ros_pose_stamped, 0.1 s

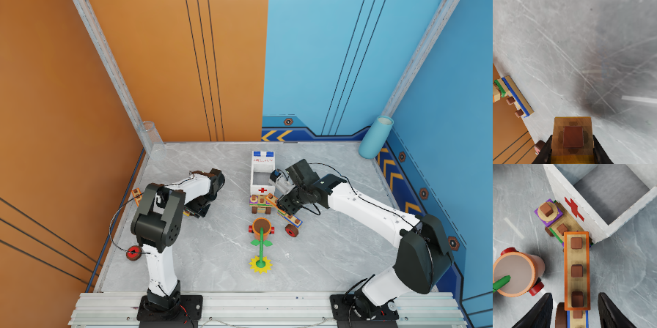R 307 -71 141, 35 34 -87, 73 -68 2, 45. L 328 300 42, 9 59 -81, -25 -77 -59, 30. Camera -135 58 871, 65 1 -76, 0 -100 -1
right_pose: {position: {x: 0.3069, y: -0.0706, z: 0.1409}, orientation: {x: -0.886, y: -0.388, z: -0.235, w: 0.091}}
right_gripper: {position: 0.0447}
left_pose: {position: {x: 0.3278, y: 0.2999, z: 0.0424}, orientation: {x: -0.940, y: 0.136, z: -0.004, w: 0.312}}
left_gripper: {position: 0.0305}

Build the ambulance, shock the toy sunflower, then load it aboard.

right_pose: {position: {x: 0.3068, y: -0.0707, z: 0.1408}, orientation: {x: -0.886, y: -0.389, z: -0.235, w: 0.091}}
right_gripper: {position: 0.0456}
left_pose: {position: {x: 0.3581, y: 0.3127, z: 0.0555}, orientation: {x: -0.936, y: -0.029, z: -0.136, w: 0.324}}
left_gripper: {position: 0.0000}
